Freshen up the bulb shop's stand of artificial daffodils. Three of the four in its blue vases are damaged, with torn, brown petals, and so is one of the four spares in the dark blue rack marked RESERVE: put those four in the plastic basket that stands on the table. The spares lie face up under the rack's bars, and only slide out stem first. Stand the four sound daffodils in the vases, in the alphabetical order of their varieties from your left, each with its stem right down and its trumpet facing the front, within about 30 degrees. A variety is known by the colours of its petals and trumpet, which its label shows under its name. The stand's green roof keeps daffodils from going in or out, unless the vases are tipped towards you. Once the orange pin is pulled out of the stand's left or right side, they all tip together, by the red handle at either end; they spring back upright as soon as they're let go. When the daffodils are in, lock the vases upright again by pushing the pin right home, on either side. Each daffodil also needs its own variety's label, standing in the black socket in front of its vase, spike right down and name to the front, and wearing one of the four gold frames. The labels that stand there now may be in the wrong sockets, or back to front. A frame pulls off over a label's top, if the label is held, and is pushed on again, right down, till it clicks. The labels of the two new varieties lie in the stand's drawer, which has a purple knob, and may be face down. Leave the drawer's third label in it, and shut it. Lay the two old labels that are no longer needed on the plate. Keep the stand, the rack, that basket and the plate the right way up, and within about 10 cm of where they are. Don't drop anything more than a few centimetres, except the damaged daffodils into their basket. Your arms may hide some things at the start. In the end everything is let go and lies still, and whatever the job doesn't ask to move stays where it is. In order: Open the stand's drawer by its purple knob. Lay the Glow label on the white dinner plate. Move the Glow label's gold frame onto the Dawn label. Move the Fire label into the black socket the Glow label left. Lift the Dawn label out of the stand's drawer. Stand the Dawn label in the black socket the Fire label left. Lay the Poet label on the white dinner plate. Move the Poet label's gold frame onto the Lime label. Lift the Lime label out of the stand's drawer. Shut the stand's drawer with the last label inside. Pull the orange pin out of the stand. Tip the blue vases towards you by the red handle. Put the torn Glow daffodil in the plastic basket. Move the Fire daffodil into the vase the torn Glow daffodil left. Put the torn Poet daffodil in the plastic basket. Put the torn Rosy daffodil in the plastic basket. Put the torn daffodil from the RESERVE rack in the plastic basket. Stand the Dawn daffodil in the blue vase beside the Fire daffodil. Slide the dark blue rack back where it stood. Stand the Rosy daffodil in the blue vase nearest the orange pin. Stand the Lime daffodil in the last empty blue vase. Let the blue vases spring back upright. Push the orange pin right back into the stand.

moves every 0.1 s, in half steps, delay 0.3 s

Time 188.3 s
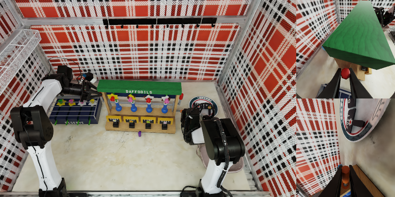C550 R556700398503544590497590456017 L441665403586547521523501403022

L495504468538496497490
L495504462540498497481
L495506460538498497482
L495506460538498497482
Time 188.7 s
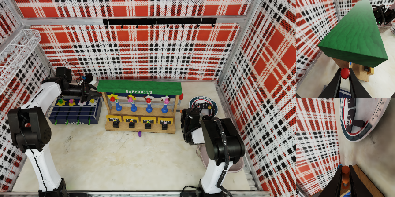C550 R556700398503544590497590456017 L441665402586543528523517404020

L495508460538498497490
L495510460538498497490
L495512462540498497490
L495512462540500497490
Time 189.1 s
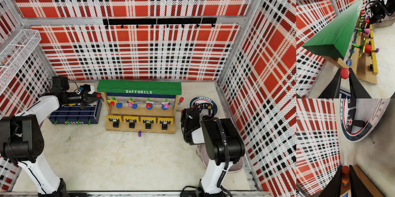C550 R556700398503544590497590456017 L440666398587532538524541412020

R490498502 L497508472526500498490
R480498501 L496502478512500498490
R474498502 L497500484
R470498503 L497500484
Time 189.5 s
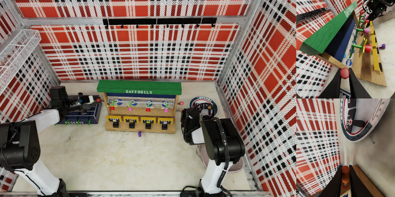C550 R556700398503544590497590456017 L440668394587522545525560424020

R468498504 L498500486494500499490
R468500504 L498498486494500499490
R470500505 L498500486494500499490
R467500506501494504500 L498500486494500499490
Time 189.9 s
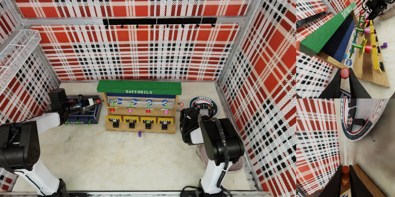C550 R554699398506544590497590456017 L440668393587520545525562425020

R462500505501494504500 L498500488
R463500507501494504500 L499500492
R467500506501494504500 L499500494
R469500507501492504500 L501500494
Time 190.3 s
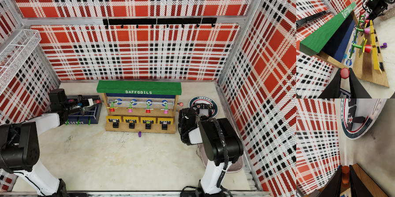C550 R553699398507544590497590456017 L440668393586521546525561425020

R471502507501492506500 L501500494
R473500507501494506500 L501502496
R473500507501494506500 L501502496
R479500506501494504500 L501500496
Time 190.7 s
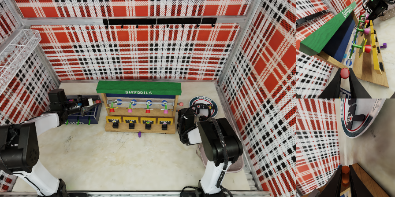C550 R552699398507544589498590456017 L440668392586521546525560424020

R487500504 L501500496
R494500503 L501500496
L501500496
hold
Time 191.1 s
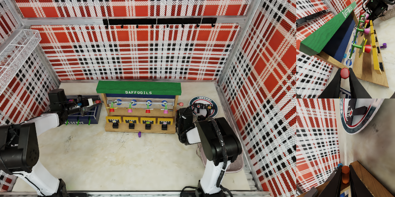C550 R549699398504544590497590456017 L440668392586521546525560424020

hold
R498498502500500500520
R500498502500500500520
R502500502500502500512
R512504498
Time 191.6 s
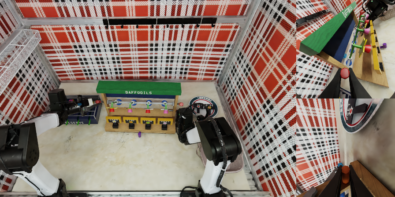C550 R548699399502544590497590456024 L440668392586521546525560424020

R512504498
R512504498
R512504498
R512504498
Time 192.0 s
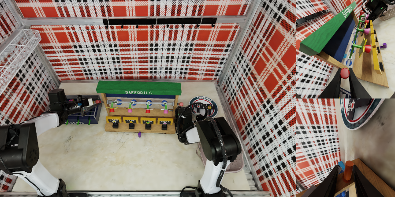C550 R547699399501544590497590456036 L440668392586521546525560424020

R507496483
R504490467
R503472457
R502450453
R493436450501496496506
R489442439498494490506
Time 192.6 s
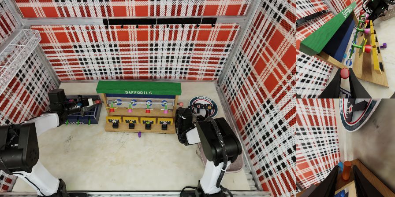C550 R548699396503545589496589455036 L440668392586521546525560424020

R473474405491484473500
R460500377487474458500
R435516373485466440500
R421516386486462429500
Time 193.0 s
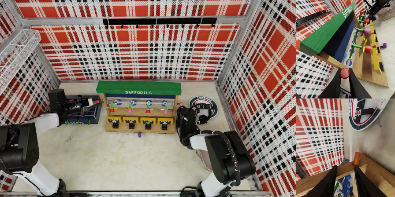C550 R546686389502539592499592461041 L440668392586521546525560424020

R402512416488460419500
R399512434487462415500
R397506457489464411500
R392492474492466410500
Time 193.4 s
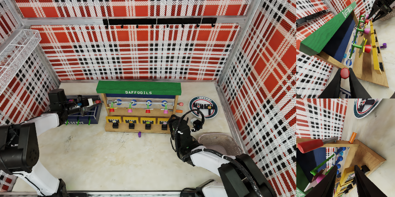C550 R530685371491542590532587462041 L440668392586521546525560424020

R392488484492466408500
R394486486492464406500
R401482493489464404500
R404478496489464402500
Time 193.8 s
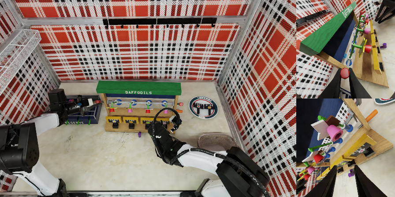C550 R507683366489548587570566472041 L440668392586521546525560424020

R414472509483466401500
R425468515478470398500
R471484507482480420500
R510506490486488442500
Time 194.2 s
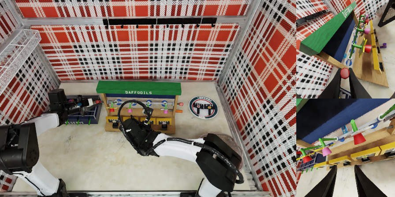C550 R484676369492554584593534487041 L440668392586521546525560424020

R541526477487494458500
R531518482491496471500
R520510488495498481500
R515506491497498484500
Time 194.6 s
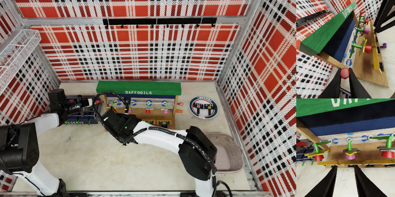C550 R478672371500560580599508494041 L440668392586521546525560424020

R511502492498498490500
R505500495
hold
hold
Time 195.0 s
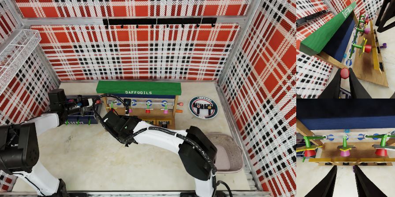C550 R480674370504562579600500494041 L440668392586521546525560424020

hold
hold
hold
hold
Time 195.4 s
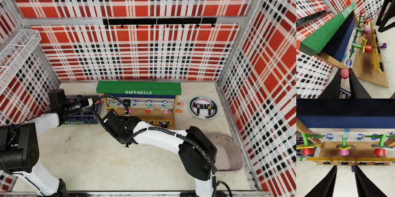C550 R481674370505562579600498495041 L440668392586521546525560424020

R501490516
R501486530502500500500
R501482540
R499482539
R498498537
R495512531
R493518532
R491516530
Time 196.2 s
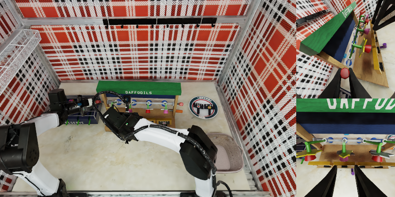C550 R481670374505560580600498495041 L440668392586521546525560424020

R489514530
R487512529501498506500
R488512526499498506500
R488510522499498506500
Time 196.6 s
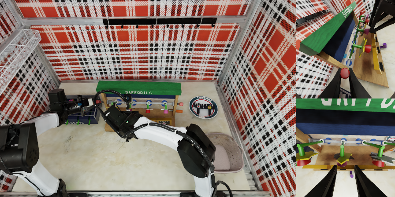C550 R482672376507560579600496495041 L440668392586521546525560424020

R489510518499498506500
R490510514
R490510512
R492512512
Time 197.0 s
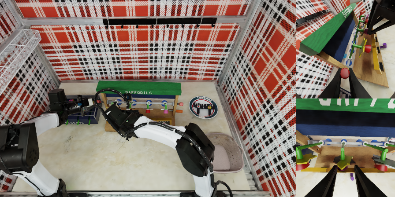C550 R482673378506560580600496495041 L440668392586521546525560424020

R492512512
R493512509
R495508507
R496500503
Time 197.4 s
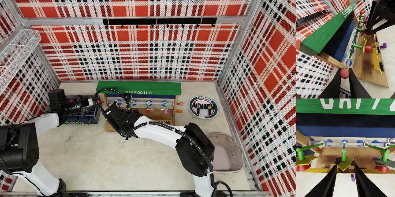C550 R481673379505560580600498495041 L440668392586521546525560424020

R496496503
R498494502
R500494502
R500496500
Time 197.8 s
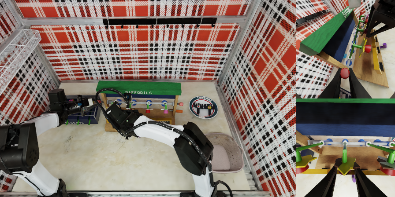C550 R480675379504561579600498496041 L440668392586521546525560424020

hold
hold
R502498500500502500460
R502498500500502500460
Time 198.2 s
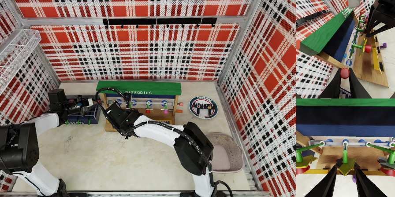C550 R480674379504561579600499496041 L440668392586521546525560424020

R502498500500502500477
R502500500500502498477
R502500500500500498477
hold
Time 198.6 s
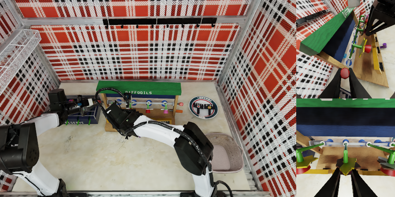C550 R480674380504561579600499496024 L440668392586521546525560424020

hold
R499484484
R496468468
R498450456
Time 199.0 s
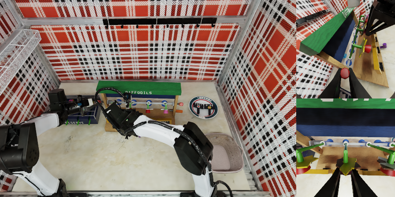C550 R480674380504561579600499496024 L440668392586521546525560424020

R501436445
R501422437
R504412428
R505430444
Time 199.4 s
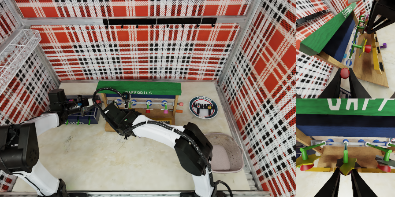C550 R479670376506561579600496495024 L440668392586521546525560424020

R508454462
R509474480
R512484488
R508482490
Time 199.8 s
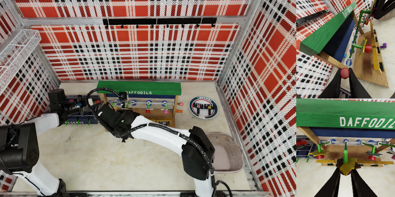C550 R478662369505561579600497496024 L440668392586521546525560424020

R507480491
R507482491
R503484493
R501492496
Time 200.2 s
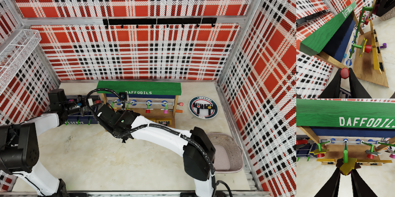C550 R479662369506561579600496496024 L440668392586521546525560424020

hold
R500506500
R500506500
R500506500
